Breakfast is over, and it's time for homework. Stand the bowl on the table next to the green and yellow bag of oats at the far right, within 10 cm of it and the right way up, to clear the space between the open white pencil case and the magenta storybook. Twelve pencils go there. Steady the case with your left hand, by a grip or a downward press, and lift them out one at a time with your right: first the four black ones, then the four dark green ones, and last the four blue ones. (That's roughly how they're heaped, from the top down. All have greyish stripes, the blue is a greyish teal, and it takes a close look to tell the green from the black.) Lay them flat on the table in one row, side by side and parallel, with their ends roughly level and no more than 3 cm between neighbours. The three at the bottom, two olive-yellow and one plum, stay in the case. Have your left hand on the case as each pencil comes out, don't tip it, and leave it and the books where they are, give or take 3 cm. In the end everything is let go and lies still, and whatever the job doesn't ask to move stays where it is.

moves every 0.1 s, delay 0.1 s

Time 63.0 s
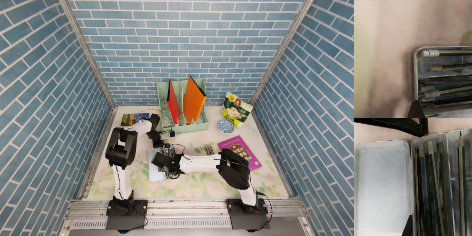C550 R481708338474584547596521516010 L479711367540591493518484403000

L497512494497500503500
L497512494497501503500
L497512494497501503500
R500504500500500499490 L497512494497501503500
R500508500500500499490 L497512494497501503500
R500511500499500498500 L497512494497501503500
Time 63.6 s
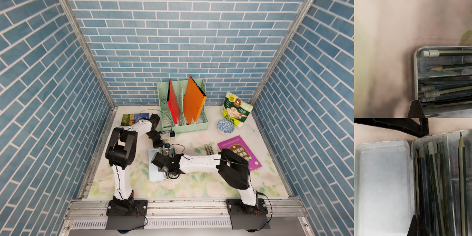C550 R481710338475585547597520516000 L479711367540591493518484403000

R501512500 L497512494497501503500
R501510500499500498500 L497512494497500503500
R501508499 L497512494497501503500
R501505500 L497512494497501503500
R501502500 L497512494497501503500
